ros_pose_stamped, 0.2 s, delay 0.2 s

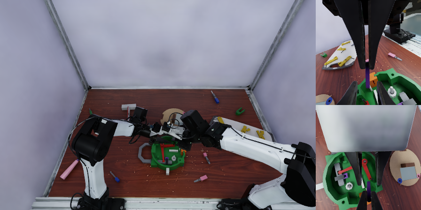R 254 -13 161, 37 51 -78, 92 -32 23, 5. L 271 10 126, -26 -95 -18, -92 30 -25, 31. Camera -155 47 862, 66 2 -75, 1 -100 -2
right_pose: {position: {x: 0.2543, y: -0.0127, z: 0.1605}, orientation: {x: -0.747, y: -0.575, z: -0.320, w: 0.092}}
right_gripper: {position: 0.0046}
left_pose: {position: {x: 0.2711, y: 0.0096, z: 0.1260}, orientation: {x: 0.383, y: -0.664, z: 0.451, w: 0.456}}
left_gripper: {position: 0.0315}

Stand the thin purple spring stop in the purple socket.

right_gripper: {position: 0.0000}
left_pose: {position: {x: 0.2804, y: 0.0395, z: 0.1321}, orientation: {x: 0.383, y: -0.664, z: 0.453, w: 0.456}}
left_gripper: {position: 0.0316}
